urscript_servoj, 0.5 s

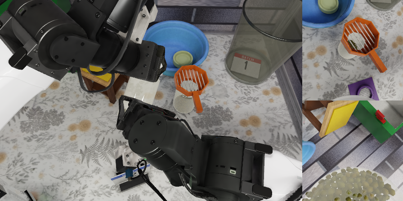R joints 73 75 69 -25 40 -112, 212 23 308, 80 43 -41, -6 74 67, 63. L joints -47 99 122 -73 1 -25, 288 -5 351, 44 -47 -77, -45 -85 27, 62. Camera -3 -2 709, 49 -2 -87, 0 -100 2
servoj([1.2703, 1.3057, 1.1992, -0.4399, 0.7006, -1.9515]) # right
rq_move(84) # right
servoj([-0.8268, 1.7263, 2.1319, -1.2690, 0.0103, -0.4283]) # left
rq_move(86) # left

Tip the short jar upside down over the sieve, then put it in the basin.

servoj([1.2872, 1.3493, 1.2585, -0.5605, 0.7328, -1.8985]) # right
rq_move(147) # right
servoj([-0.8391, 1.8239, 2.2773, -1.3600, -0.0576, -0.4303]) # left
rq_move(146) # left
